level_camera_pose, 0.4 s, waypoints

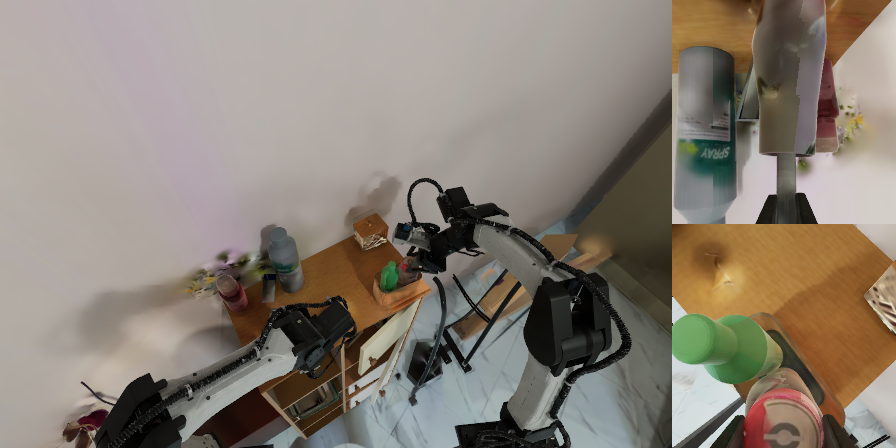R 174 719 454, -56 82 10, 19 2 98, 44. L -158 705 306, -51 57 64, -80 -5 -60, 10. Camera 866, -2 78 63, 100 3 0
R543680364444582510519502598044 L460676327449557564420495440010

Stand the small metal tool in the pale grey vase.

R543682364444582511519500598000 L461677327450557565420497441055
